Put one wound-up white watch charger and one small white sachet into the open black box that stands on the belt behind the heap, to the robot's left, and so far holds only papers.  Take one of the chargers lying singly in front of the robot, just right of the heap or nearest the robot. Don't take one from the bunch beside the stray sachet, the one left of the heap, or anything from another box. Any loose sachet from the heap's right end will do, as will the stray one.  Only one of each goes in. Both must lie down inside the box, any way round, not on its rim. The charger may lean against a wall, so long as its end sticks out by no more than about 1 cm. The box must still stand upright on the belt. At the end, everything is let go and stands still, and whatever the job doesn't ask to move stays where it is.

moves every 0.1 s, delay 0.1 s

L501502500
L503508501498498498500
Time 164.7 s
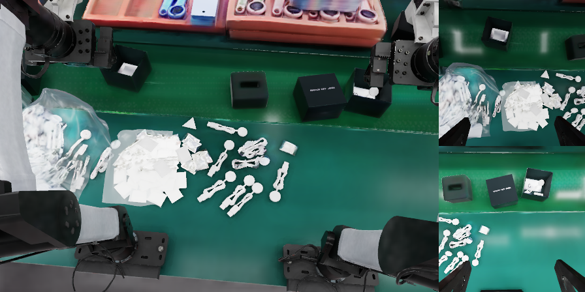C561 R578604342504588547600501491095 L439602354502588548600500494095

L507517502496495496500
L513527503493492493500
L517536504491489491500
L520542503490485490500
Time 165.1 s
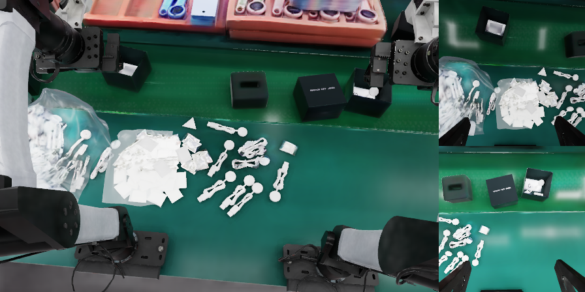C561 R578604342504588547600501491095 L442608353505590542600495498095

L522549501488482490500
L524554498487479491500
L524557494486477492500
L523559490486475494500
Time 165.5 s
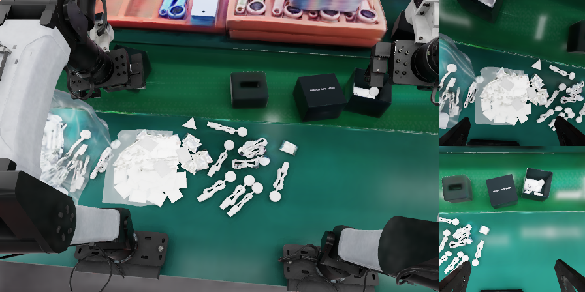C561 R578604342504588547600501491095 L450625351509596528598487513095

L522559485486474496500
L519558480486473498500
L516556477487473500500
L513552474488474502500
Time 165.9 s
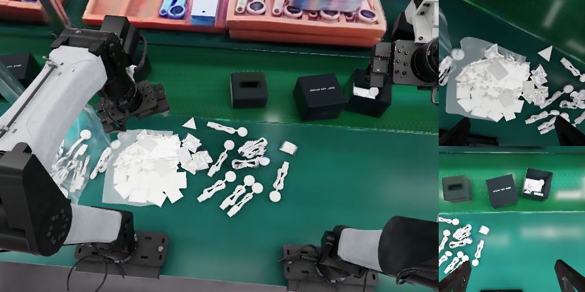C561 R578604342504588547600501491095 L458645344508599512593488536095

L509546473489476504500
L506540474491478505500
L502533477493481505500
L500526481494484505500
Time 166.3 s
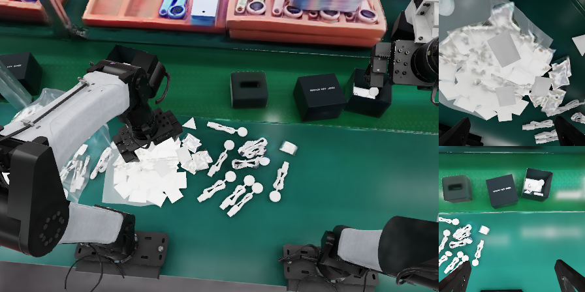C561 R578604342504588547600501491095 L462660334505600501584495554095

L498516487496488504500
L497509493498492504500
L496504495498495503500
L496503495498497503500
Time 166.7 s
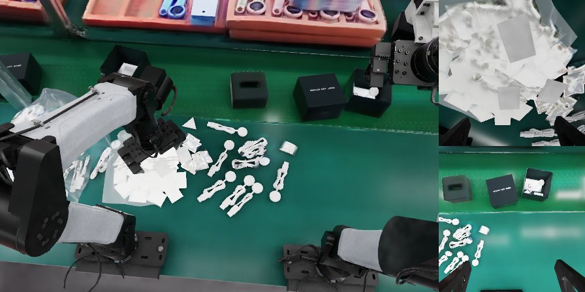C561 R578604342504588547600501491095 L462665331503600499578498563095

L495503494498499503500
L495503494498499503500
L495503493497500503500
L496502494497500503500
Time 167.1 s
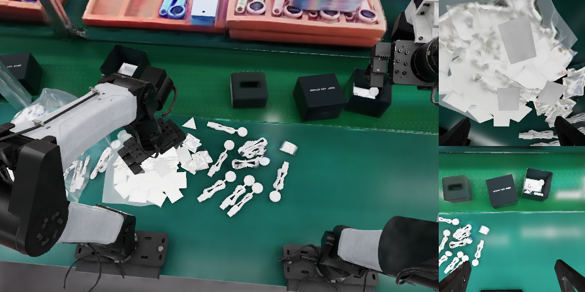C561 R578604342504588547600501491095 L462665331503600500577498564095

L497501495498500502500
L498501495
L499500496
L499500497
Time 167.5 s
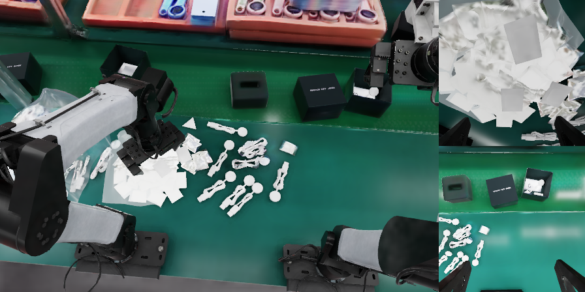C561 R578604342504588547600501491095 L461665331501600498576500564095

hold
hold
hold
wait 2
L501503501500501500460
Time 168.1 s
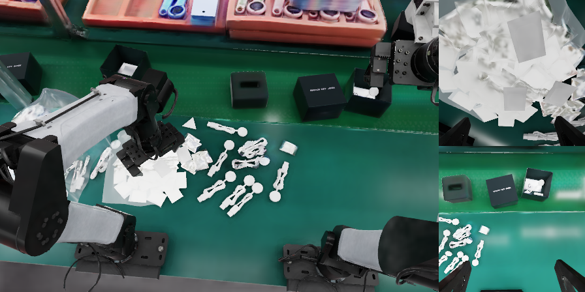C561 R578604342504588547600501491095 L461666330501600497576501564095

L502507502500501500460
L503510502500502500468
L504513504501502500489
L504515505501502499494
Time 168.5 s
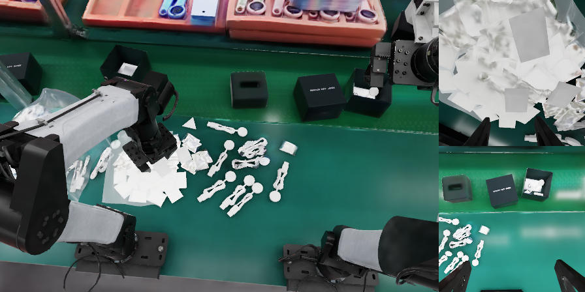C561 R578604342504588547600501491095 L461667329500600496577502564048

L504515506
L503512506
L503511507
L503510506
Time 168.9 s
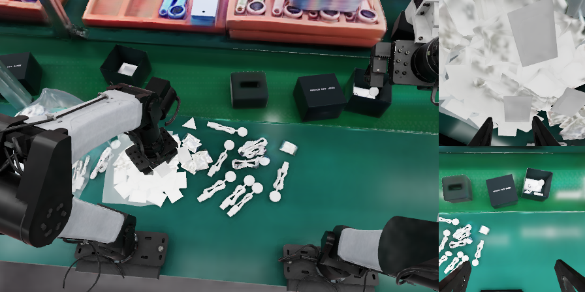C561 R578604342504588547600501491095 L461671329500600496577503564045

L503511506
L503509505
L503509505
L503509505
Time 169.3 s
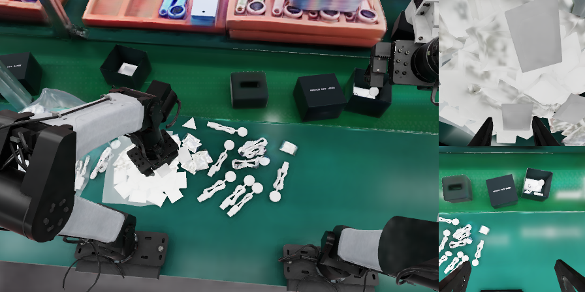C561 R578604342504588547600501491095 L461674329500600496577502564045

L503507504
L503505504
L503503504
L503503504
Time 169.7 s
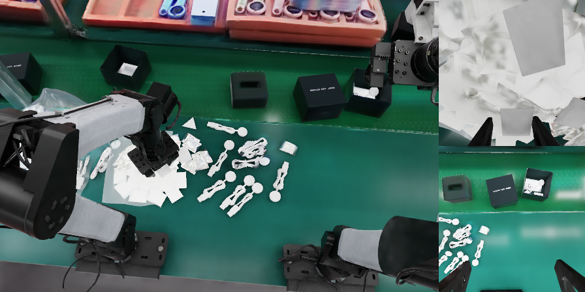C561 R578604342504588547600501491095 L461675329500600496577502564045

L503503504
L503503504
L502502504
L502502503
L502502503
L502501503
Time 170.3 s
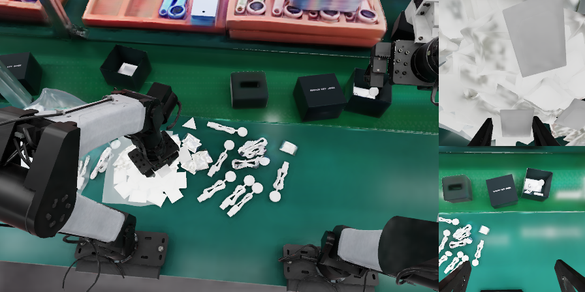C561 R578604342504588547600501491095 L461676329500600496577502564045

L502501503
L502500503
L502500503
L502500503
L502500503
L502500503
L502500503
L502500503501501500475
L502500503501501500475
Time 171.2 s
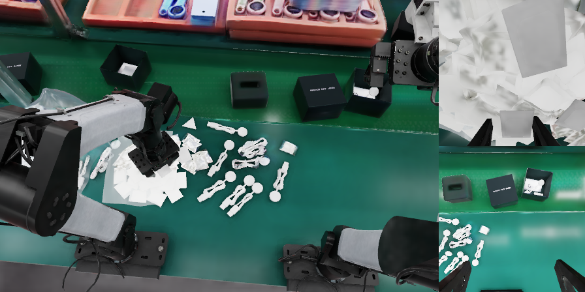C561 R578604342504588547600501491095 L462676329500600496578503563040

L501500502501500500484
L499499500500499500492
L499499500500499500493
L499499500500499500493
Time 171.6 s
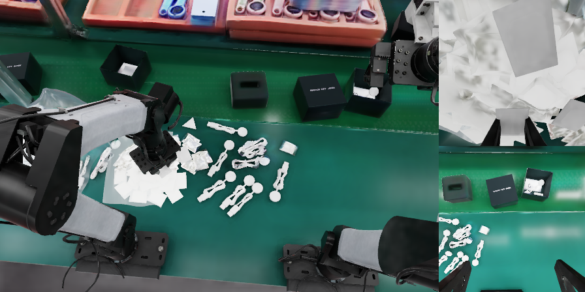C561 R578604342504588547600501491095 L462676330501600497578502562027

L499489500
L499478500
L499464504
L497452506
L494447509
L489448508
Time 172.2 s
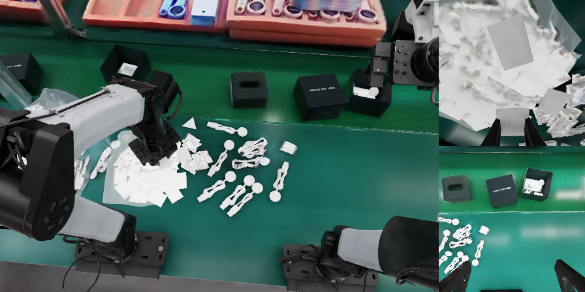C561 R578604342504588547600501491095 L463668334502600500578499562027

L489464500496500501490
L491479493496501502490
L494492487495501502504
L495495489496500501500
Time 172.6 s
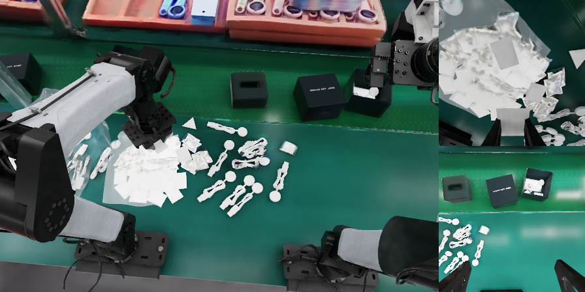C561 R578604342504588547600501491095 L462658337502600501578498562026

L496495492
L496495494
L497495495
L498495498
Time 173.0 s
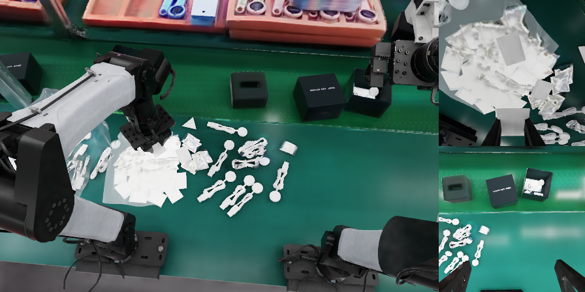C561 R578604342504588547600501491095 L461658335501600497578501562026

L499495500
L500495502
L500497502
L501499502
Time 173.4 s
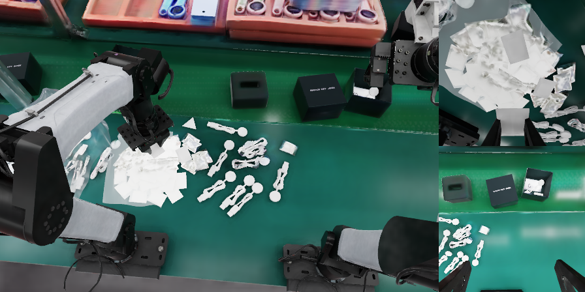C561 R578604342504588547600501491095 L460657335501600497578501562027

L501500501500500500490
hold
L501499503
L501498508500502500490
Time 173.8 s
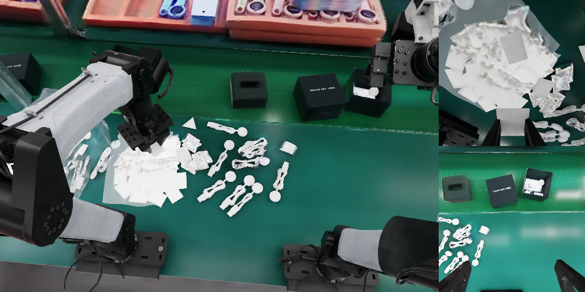C561 R578604342504588547600501491095 L460656335501600498578501563027

L501495516501505500490
L500493526501508500504
L499492535500511500500
L497491542500514500490
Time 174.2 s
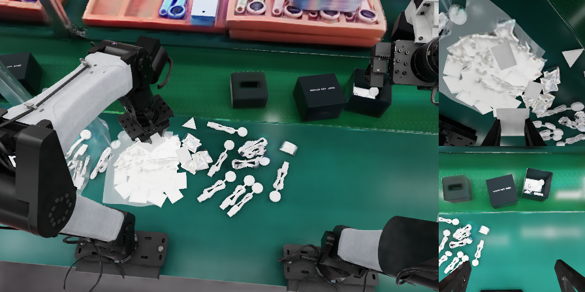C561 R578604342504588547600501491095 L461653341502600501580498559027

L496491548501518501490
L494492553502520501490
L491494557502523501504
L487496560502524502500
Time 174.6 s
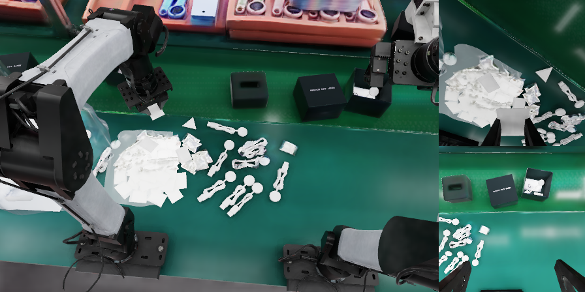C561 R578604342504588547600501491095 L460648359502600505588496547027

L483500562502526502500
L480504561502527503490
L476508560502528503490
L473512558502528504490
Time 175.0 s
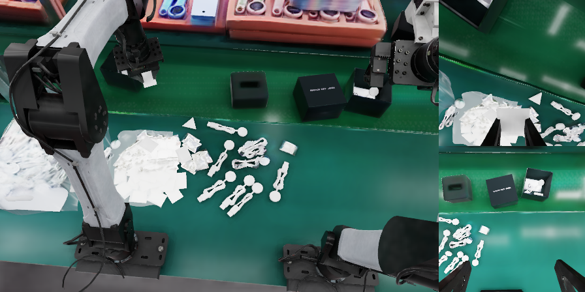C561 R578604342504588547600501491095 L453645381501599511596496527027

L471516555502528504504
L470519550502527504500
L470522545502526505500
L470524540501525505490
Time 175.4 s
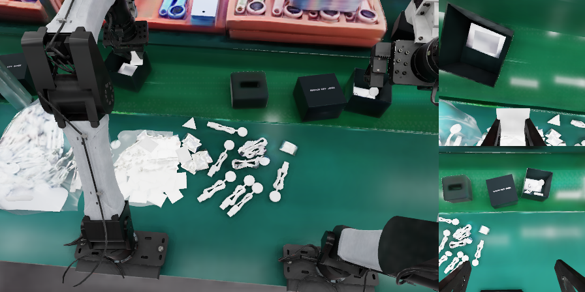C561 R578604342504588547600501491095 L443646399500599516600500503027

L471525535501524505490
L473526529501521504490
L476526522500519504504
L481525518499516503500
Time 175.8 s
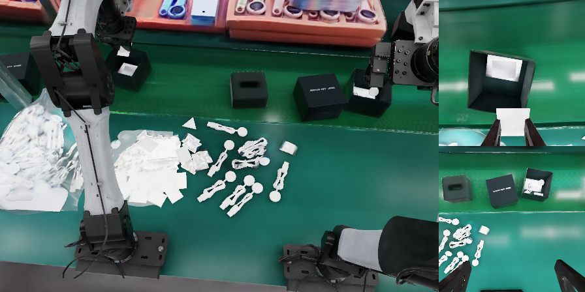C561 R578604342504588547600501491095 L432650411498598520599506484027

L487522515500514502500
L493520510499510501490
L499517504498507500490
L502515505499504499490
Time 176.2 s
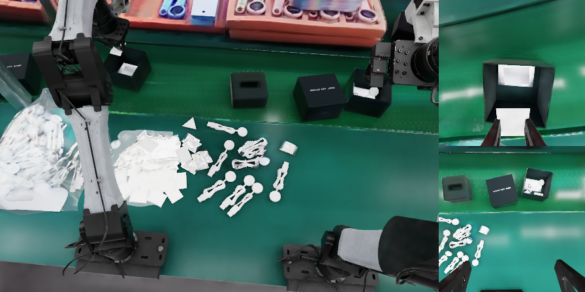C561 R578604342504588547600501491095 L427653414496598521596509473027

L503515504499502499504
L503516504
L503516504
L503515503498501498490
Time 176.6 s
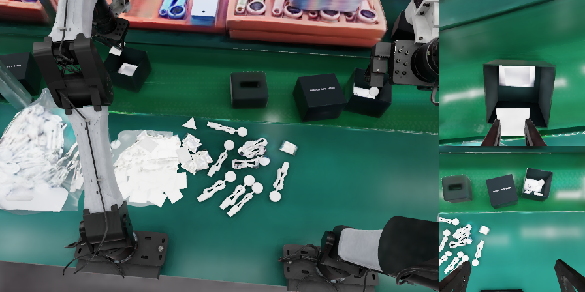C561 R578604342504588547600501491095 L427653415496598522595510471027

L503514502
L503509502
L502499502501500499504
L501492502
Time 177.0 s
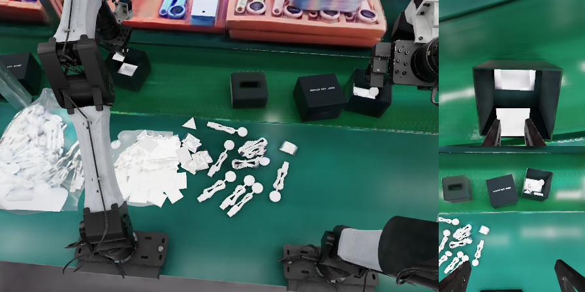C561 R578604342504588547600501491095 L427659415498598518595507470027

L501491502
L500491501502500500490
L500491501
L500492500
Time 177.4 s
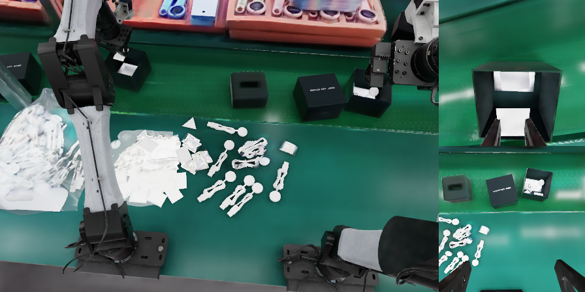C561 R578604342504588547600501491095 L428659415498598519595507470027

L500492500501500501504
L500495499
L500495499
L500496499500500500490
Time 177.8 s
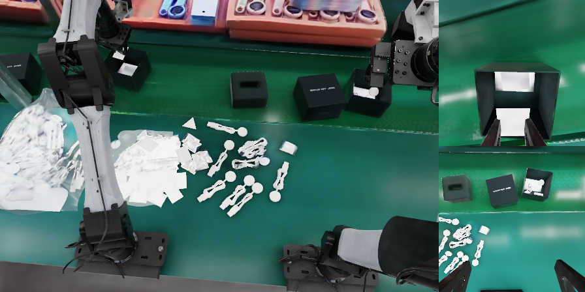C561 R578604342504588547600501491095 L428658416498598520595508470027

hold
hold
L500500500500500500504
hold
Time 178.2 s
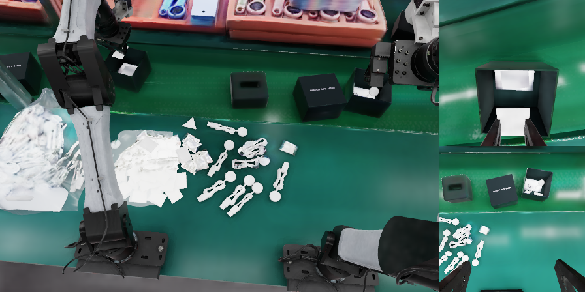C561 R578604342504588547600501491095 L428657415498598519595507470027

hold
L500510499498501500490
L500519498496501500490
L500530498494501500490
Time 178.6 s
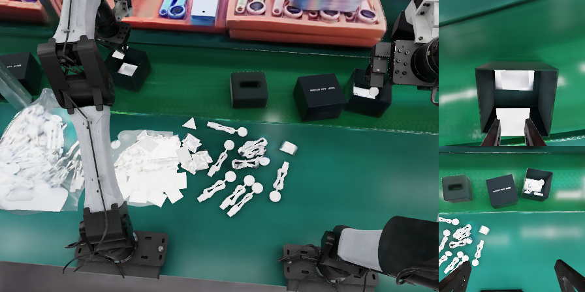C561 R578604342504588547600501491095 L428657415498598519595507470027

L500541498493501500504
L500549498492501500500
L500555497490501499500
L499553497491500499490
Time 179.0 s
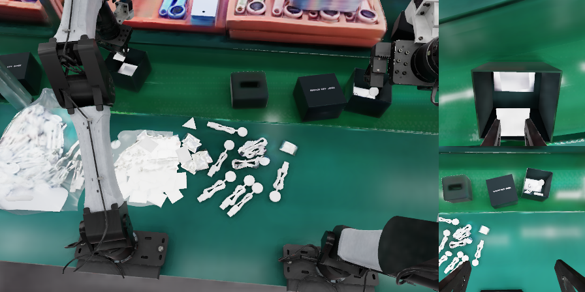C561 R578604342504588547600501491095 L428661415499598518595507470027

L499547497492500500490
L499538498494500500490
L499534498494500500504
L499536497493500500500
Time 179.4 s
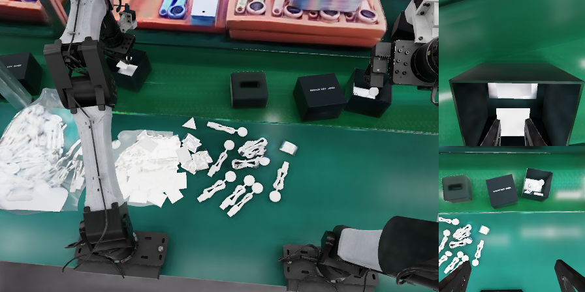C561 R578604342504588547600501491095 L428668415499599514595505469027

L499535496493500500500
L500532495493500500490
L500529495494500500490
L499528495494500500490
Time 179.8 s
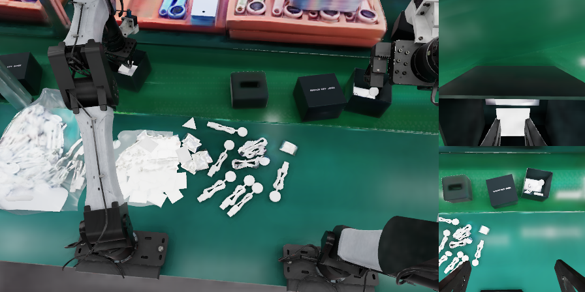C561 R578604342504588547600501491095 L428672416500599512595504469027

L499526495494500500504
L499525495495500500500
L499523494495500500500
L499522494495500500490
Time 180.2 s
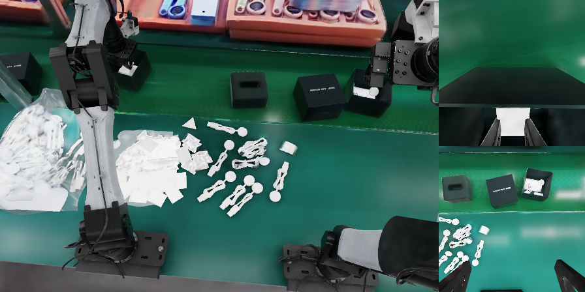C561 R578604342504588547600501491095 L428674416500599511595504469027

L500521494495500500490
L500521494495500500490
L500520494495500500504
L499518495496500500500
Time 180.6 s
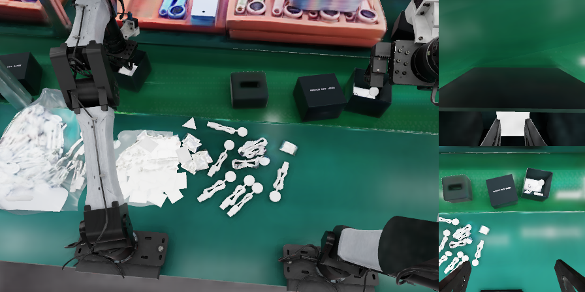C561 R578604342504588547600501491095 L428675415500599510595503469027

L500512496497500500500
L500504499499500500490
L500498501
L499497502
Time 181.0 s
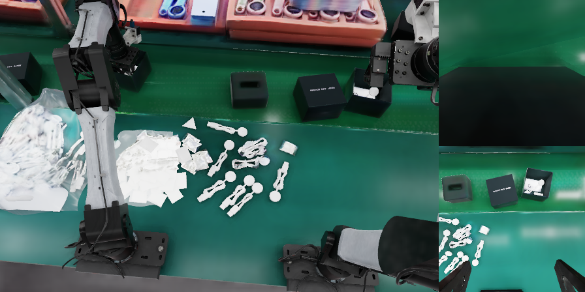C561 R578604342504588547600501491095 L428680414500600506595502469027

L499497502501500501504
L500497501
L500497501
L499498501501500500490
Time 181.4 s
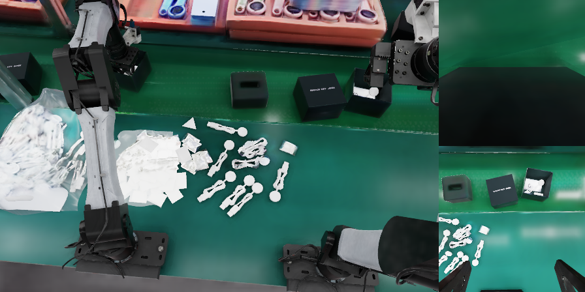C561 R578604342504588547600501491095 L428680414500600506595502469027

L499497500
L500498500
L501498499500501500504
L501498499
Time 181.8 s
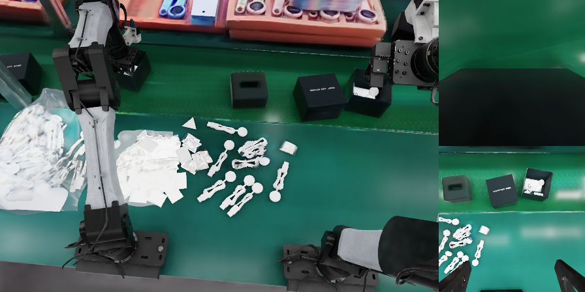C561 R578604342504588547600501491095 L428680414500600507595502469027

L500498499500500500514
L500496501500500500511
L500495502501500500507
L500495502
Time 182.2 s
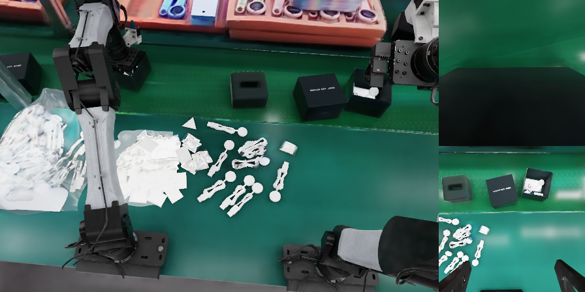C561 R578604342504588547600501491095 L428680414500600507595502469038

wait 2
L500490499501500500500
L500480500503500500500
L500466500505500501500
L500451501508500501500
L500441501510500502500
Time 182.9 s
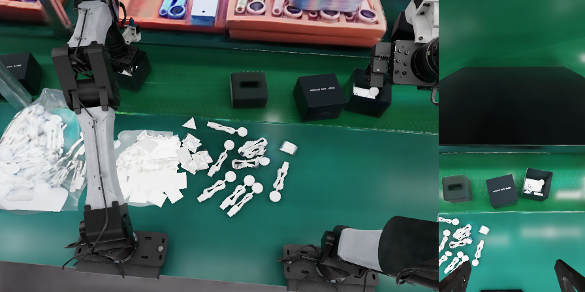C561 R578604342504588547600501491095 L428677414500600508595503469038

L500438500510500502500
L501446492506500502500
L502455484501500502500
L501470486
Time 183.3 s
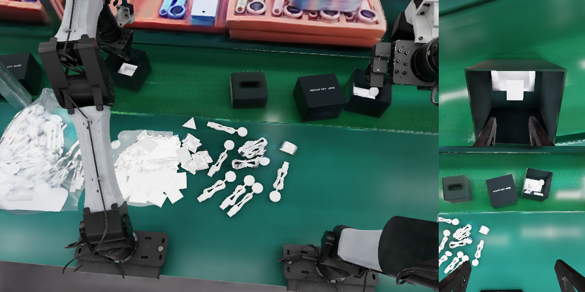C561 R578604342504588547600501491095 L428660414498599516595507469038

L501480491
L501485496
L501487499
L501486501
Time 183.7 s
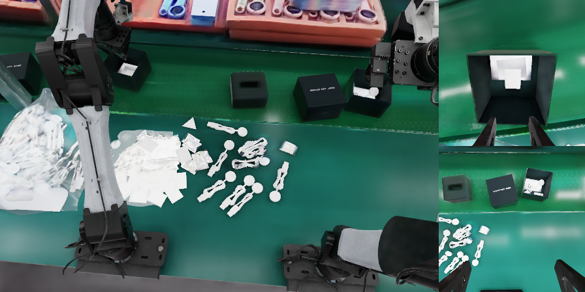C561 R578604342504588547600501491095 L428657411498599513595506469038

L501486502503500501500
L501487502503500501500
L501489502
L501493501
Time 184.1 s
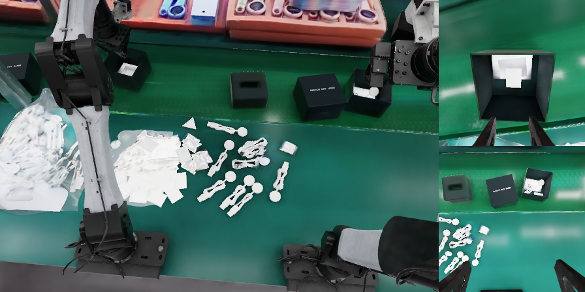C561 R578604342504588547600501491095 L428655411497599514595507469038

L501498501
hold
L500502500
L500502500
L500502500
L500502500
L500502500
L500502500
L500502500
L500502500
L503502500
L511502499
L524502498500501499500
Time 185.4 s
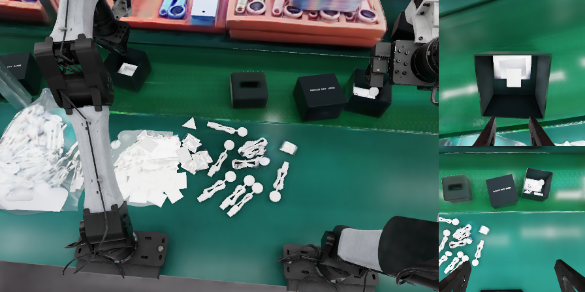C561 R578604342504588547600501491095 L428654411497599516595508469038

L538501495500502499500
L551497494501502498500
L561495491502502498500
L567497485502501498500
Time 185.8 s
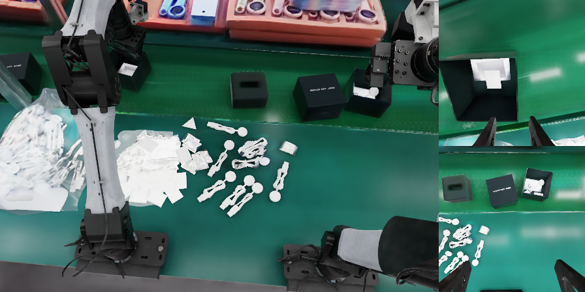C561 R578604342504588547600501491095 L441655408498599513593506465038

L571500476501501498500
L573503469501500498500
L572505462502500497500
L569507455502500497500
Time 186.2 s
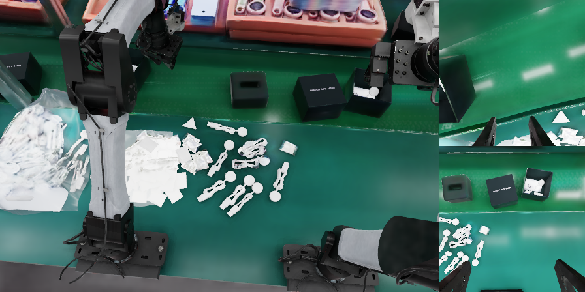C561 R578604342504588547600501491095 L466655398500599511591504459038

L564509449502500497500
L558510446502499497500
L550513442502499497500
L541516440502499498500
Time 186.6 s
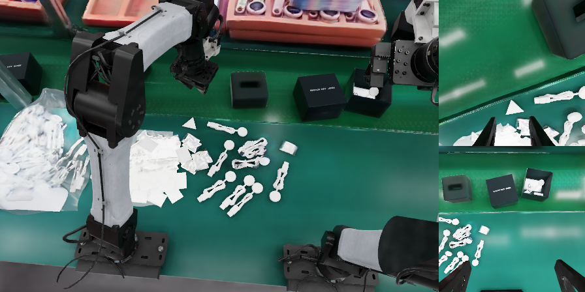C561 R578604342504588547600501491095 L488658377502600509588502453038

L532517440502498498500
L525517444502498498500
L518517449501498498500
L512516457501498498500
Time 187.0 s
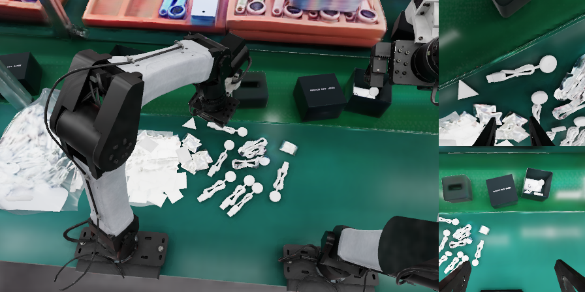C561 R578604342504588547600501491095 L499663355503600508586501449038

L507515464501497499500
L503512474501497499500
L501509484501497499500
L499506494502497499500
